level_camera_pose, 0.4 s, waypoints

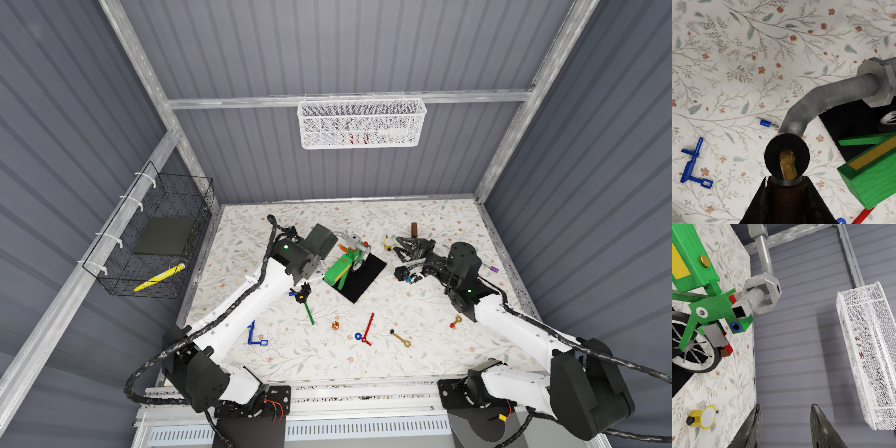R 172 659 465, -72 13 68, 9 -95 28, 34. L -108 686 398, -17 86 47, 94 0 35, 23. Camera 898, -1 77 64, 100 1 0
R543665366428513568509405528034 L473672349483586547594500535023

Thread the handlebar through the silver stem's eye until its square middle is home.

L473671350483586548594499535000
